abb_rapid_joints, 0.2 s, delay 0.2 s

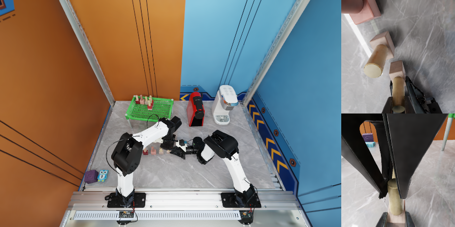R joints 37 135 46 79 -52 -7, 276 65 29, 1 99 -11, 100 -1 -2, 21. L joints -38 108 83 -63 2 -109, 276 80 74, -1 -4 -100, 95 -33 0, 14. Camera -124 66 892, 64 0 -77, 0 -100 -1
T_ROB_R: MoveAbsJ [36.5,134.6,45.8,79.2,-52.2,-6.7], vmax, fine, tool0;
T_ROB_R: g_MoveTo 20.5;
T_ROB_L: MoveAbsJ [-38.3,108.0,83.3,-63.2,2.3,-109.3], vmax, fine, tool0;
T_ROB_L: g_MoveTo 14.2;

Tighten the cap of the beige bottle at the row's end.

T_ROB_R: MoveAbsJ [36.5,134.6,45.8,79.2,-52.1,-6.8], vmax, fine, tool0;
T_ROB_R: g_MoveTo 0.0;
T_ROB_L: MoveAbsJ [-38.5,107.7,81.8,-61.3,2.4,-59.3], vmax, fine, tool0;
T_ROB_L: g_MoveTo 0.0;
